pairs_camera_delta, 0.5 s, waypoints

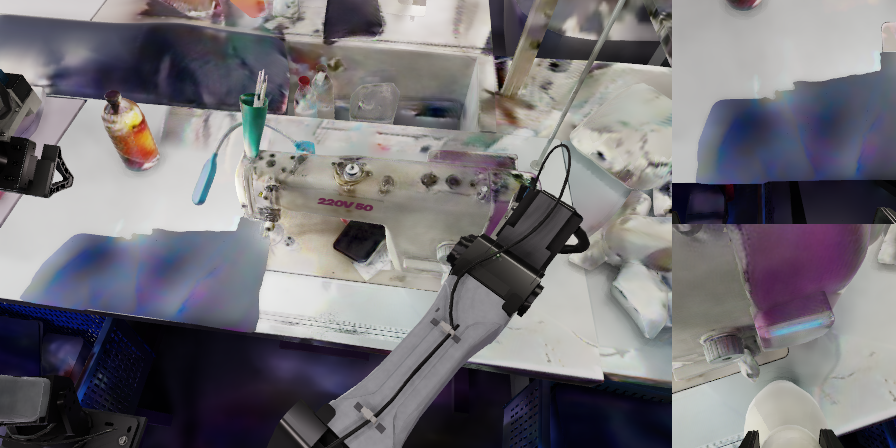R 228 61 681, 26 1 96, 90 36 -25, 30. L -420 -67 659, 6 13 99, 99 14 -8, 92. Camera 809, 0 -58 -82

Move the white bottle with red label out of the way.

R: position x=+0 y=+5 z=+4 rotation rx=-1.2 ry=-0.4 rz=+0.4 grip=+18 | L: position x=+5 y=+1 z=-1 rotation rx=+0.2 ry=-0.1 rz=+0.0
